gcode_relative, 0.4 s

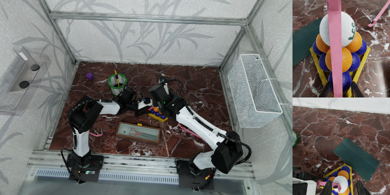R 331 -105 219, 75 2 -66, 7 -100 6, 31. L 319 -39 55, 9 -87 -49, -100 -10 -1, 28. Camera -139 -43 972, 51 3 -86, 6 -100 0

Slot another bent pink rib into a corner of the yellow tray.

T1 G91 G1 X0.0 Y0.0 Z0.0 A0.0 B0.0 C0.0 S31.9
T2 G91 G1 X-12.4 Y47.0 Z16.5 A1.2 B5.7 C5.0 S28.3
